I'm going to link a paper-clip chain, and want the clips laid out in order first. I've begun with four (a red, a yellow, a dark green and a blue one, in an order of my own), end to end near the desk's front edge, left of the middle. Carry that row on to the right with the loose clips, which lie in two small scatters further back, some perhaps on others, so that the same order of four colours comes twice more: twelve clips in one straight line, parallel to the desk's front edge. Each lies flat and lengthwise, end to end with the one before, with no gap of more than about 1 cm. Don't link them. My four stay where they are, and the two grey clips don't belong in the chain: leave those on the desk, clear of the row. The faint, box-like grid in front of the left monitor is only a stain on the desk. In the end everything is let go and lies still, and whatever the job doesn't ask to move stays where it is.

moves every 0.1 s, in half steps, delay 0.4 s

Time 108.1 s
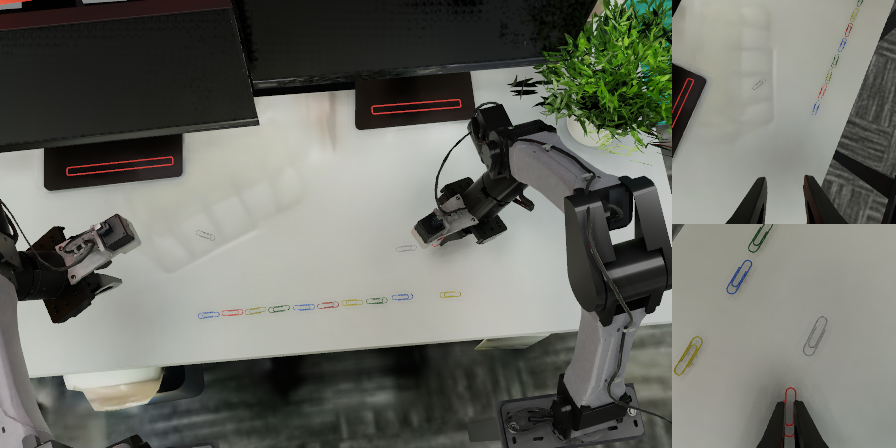C572 R538778332457585470447502584009 L423732308544587523548499413028

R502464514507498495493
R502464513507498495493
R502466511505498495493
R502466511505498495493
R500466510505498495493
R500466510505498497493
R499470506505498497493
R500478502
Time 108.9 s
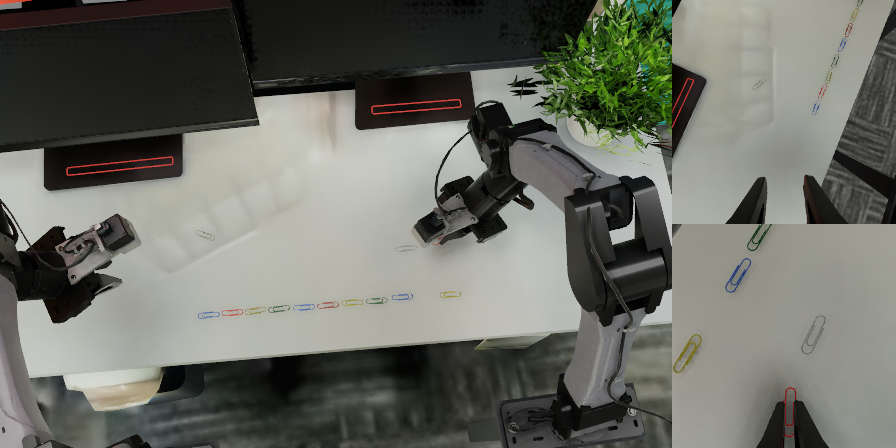C572 R539777333457585471446502584009 L423732308544587523548499413028

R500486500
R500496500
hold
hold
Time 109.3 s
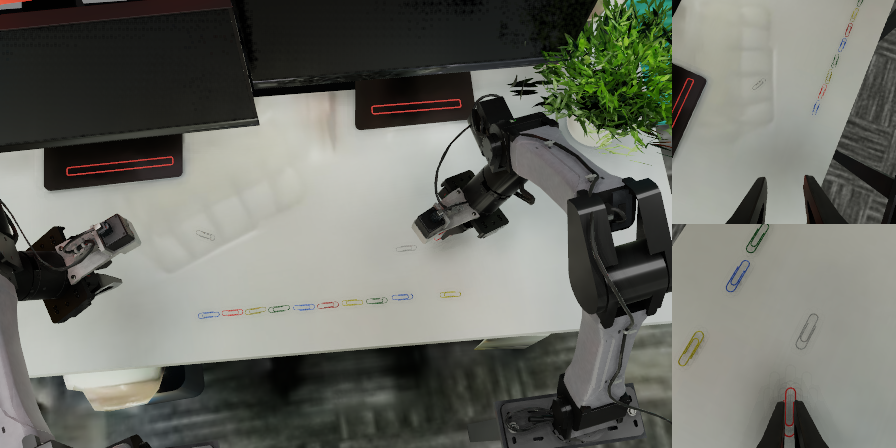C572 R539774334459587472446502584009 L423732308544587523548499413028

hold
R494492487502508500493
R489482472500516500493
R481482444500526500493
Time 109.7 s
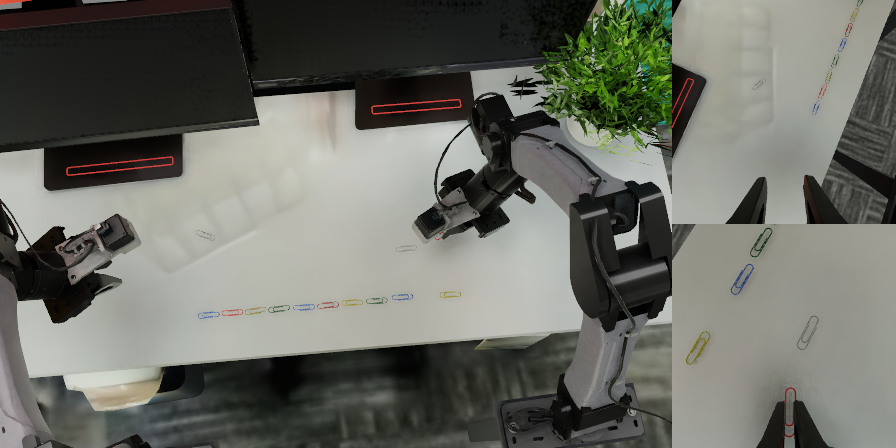C572 R539773334459587472445502584009 L423732308544587523548499413028

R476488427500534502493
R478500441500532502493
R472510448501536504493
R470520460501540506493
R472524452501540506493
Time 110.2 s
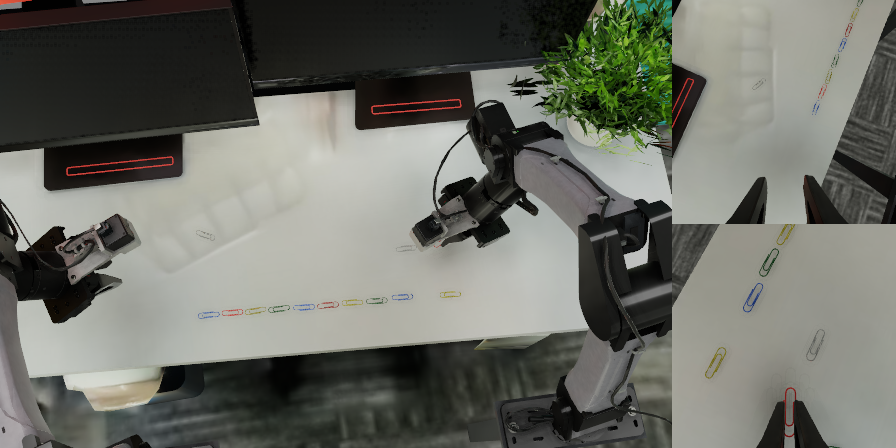C572 R538769328459588475450502587009 L423732308544587523548499413028

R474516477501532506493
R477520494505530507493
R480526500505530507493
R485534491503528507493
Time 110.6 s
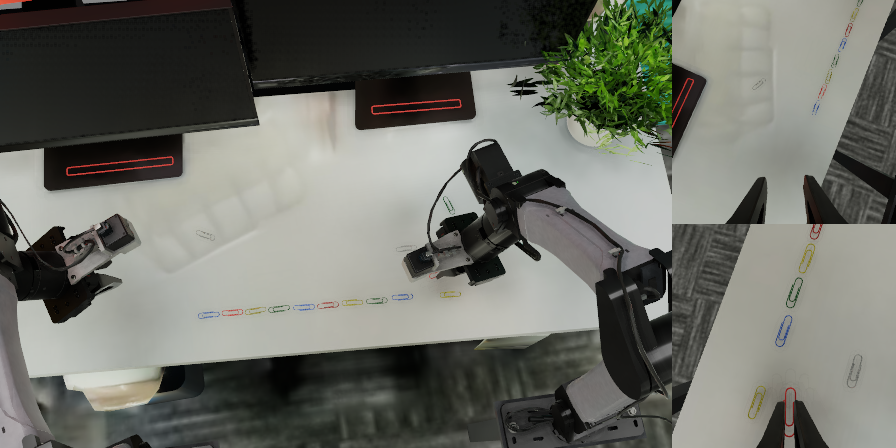C572 R535770315457588480463503593009 L423732308544587523548499413028

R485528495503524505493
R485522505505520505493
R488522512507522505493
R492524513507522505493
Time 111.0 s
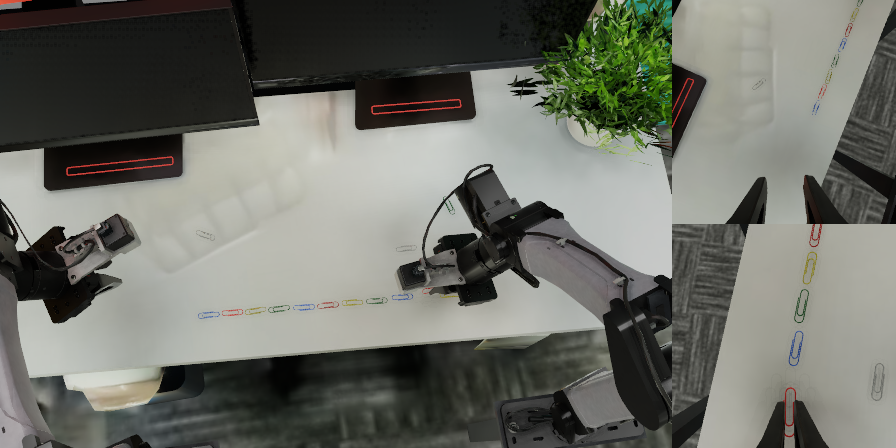C572 R533772310455588485475504597009 L423732308544587523548499413028

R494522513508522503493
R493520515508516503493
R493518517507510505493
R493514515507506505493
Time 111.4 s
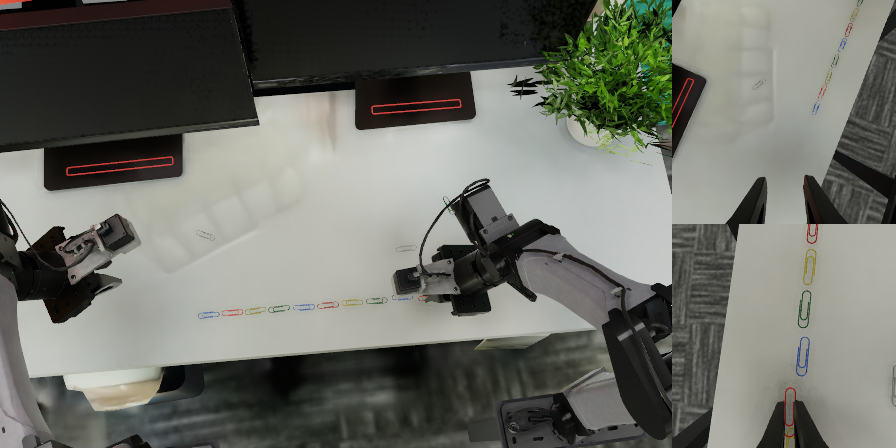C572 R532775308453588488483504599009 L423732308544587523548499413028

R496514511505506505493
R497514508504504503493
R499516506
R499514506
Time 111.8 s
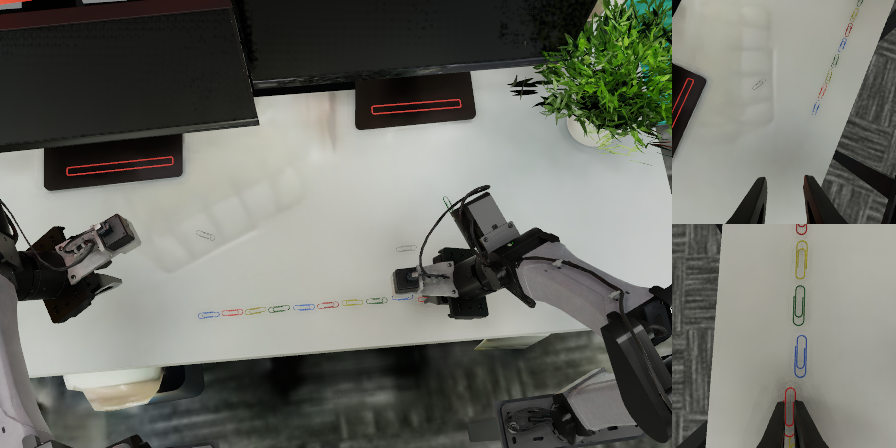C572 R532776309453588492489503599009 L423732308544587523548499413028

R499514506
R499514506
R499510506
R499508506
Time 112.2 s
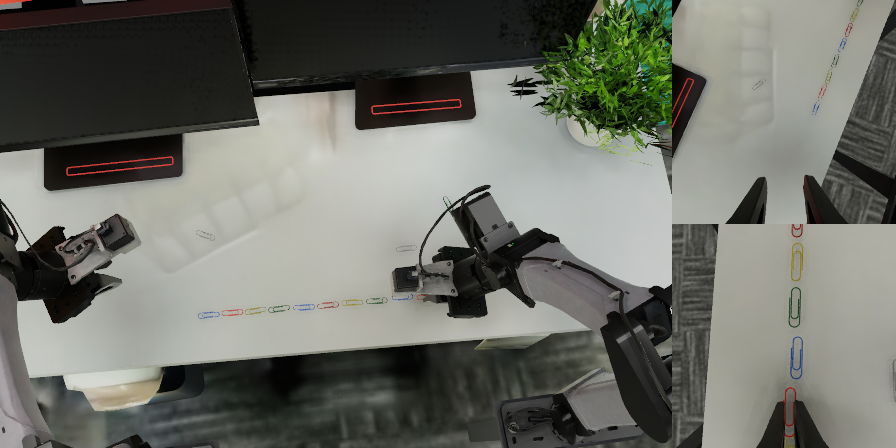C572 R531776309452588493490503599009 L423732308544587523548499413028

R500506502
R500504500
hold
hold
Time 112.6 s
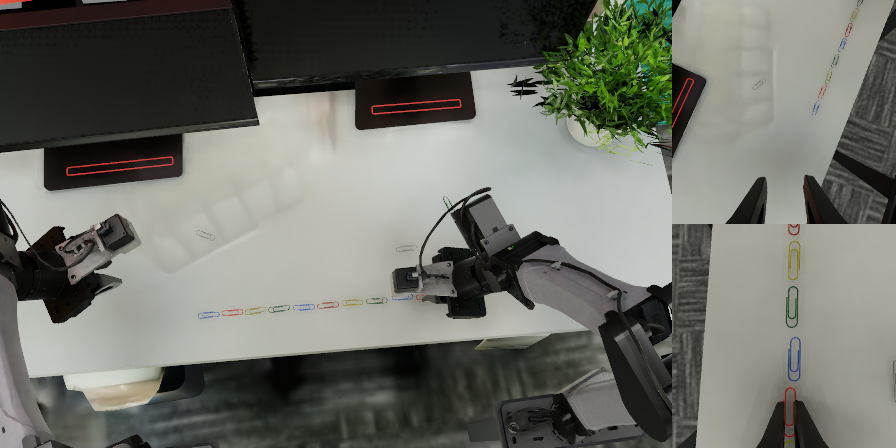C572 R531778310451587494490501600009 L423732308544587523548499413028

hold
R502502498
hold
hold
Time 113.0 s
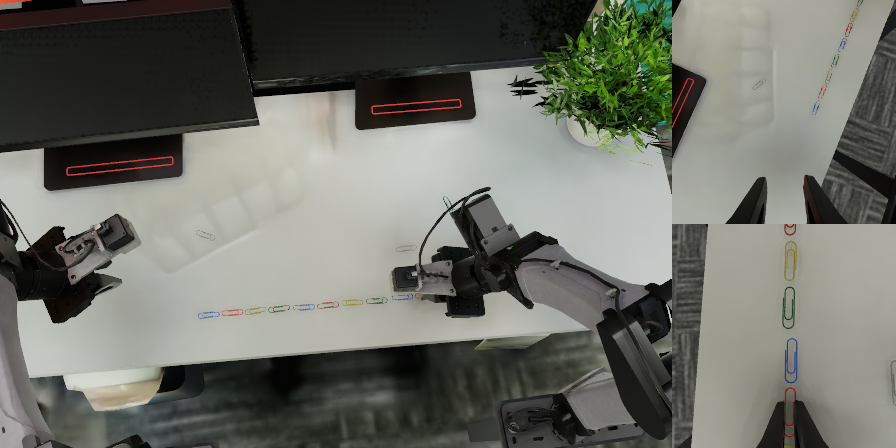C572 R531778310451587495491501600009 L423732308544587523548499413028

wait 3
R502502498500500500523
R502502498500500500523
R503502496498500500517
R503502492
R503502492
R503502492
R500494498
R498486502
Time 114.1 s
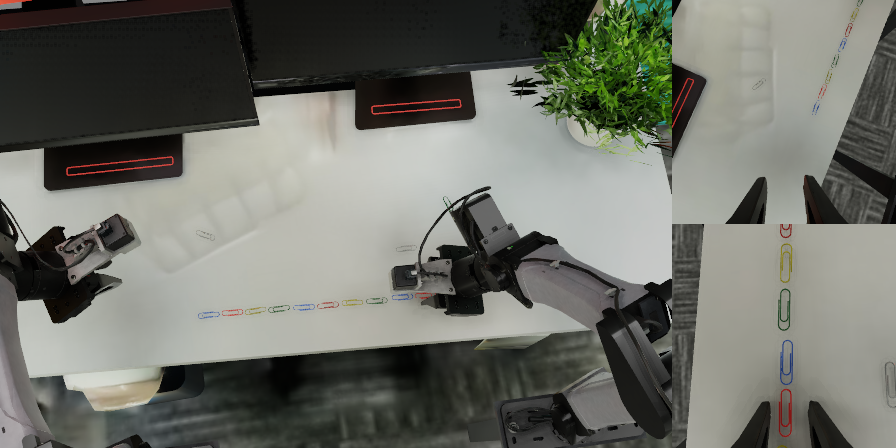C572 R530778311451587496491500600030 L423732308544587523548499413028

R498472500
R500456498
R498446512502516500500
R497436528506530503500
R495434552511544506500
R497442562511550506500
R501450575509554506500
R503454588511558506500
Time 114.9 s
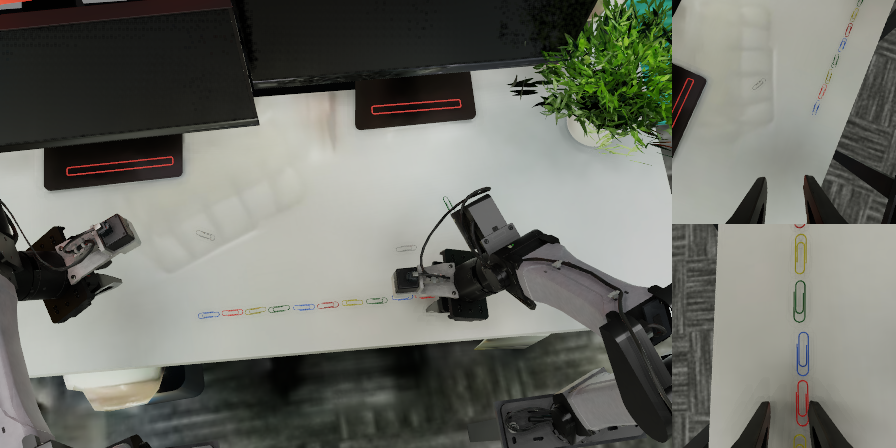C572 R532776308453588492494505600030 L423732308544587523548499413028

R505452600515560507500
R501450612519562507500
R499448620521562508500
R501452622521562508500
